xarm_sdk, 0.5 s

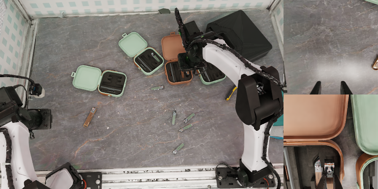R 430 -140 41, 20 3 -98, 11 -99 0, 11. L 215 394 102, 33 0 -94, -1 -100 0, 28. Camera -20 47 880, 37 1 -93, -3 -100 -2
right.set_servo_cartesian([430.5, -140.0, 41.0, -179.8, -11.6, 6.2])
right.set_gripper_position(100)
left.set_servo_cartesian([214.6, 394.0, 101.7, -179.9, -19.1, -0.6])
left.set_gripper_position(262)

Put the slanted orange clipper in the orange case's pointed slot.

right.set_servo_cartesian([427.4, -139.7, 29.2, -179.9, -12.2, 6.4])
right.set_gripper_position(20)
left.set_servo_cartesian([214.6, 393.9, 101.8, -179.9, -19.1, -0.6])
left.set_gripper_position(260)
